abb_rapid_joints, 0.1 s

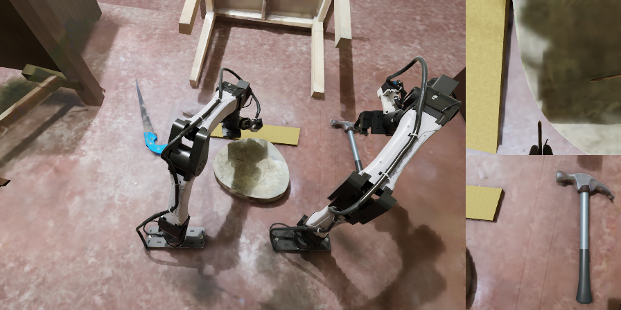R joints -41 92 112 -88 -18 -37, 281 -391 310, 49 1 -87, 1 -100 -1, 92. L joints -27 120 105 -74 0 58, 367 38 105, 3 0 -100, -99 -10 -3, 1. Camera -162 40 915, 48 -1 -88, 2 -100 2
T_ROB_R: MoveAbsJ [-41.0,91.6,111.7,-88.0,-18.5,-37.4], vmax, fine, tool0;
T_ROB_R: g_MoveTo 91.8;
T_ROB_L: MoveAbsJ [-26.8,119.5,105.0,-74.2,0.2,57.9], vmax, fine, tool0;
T_ROB_L: g_MoveTo 1.4;

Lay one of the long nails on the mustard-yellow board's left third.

T_ROB_L: MoveAbsJ [-23.1,125.4,111.2,-76.1,0.1,47.0], vmax, fine, tool0;
T_ROB_L: g_MoveTo 0.0;
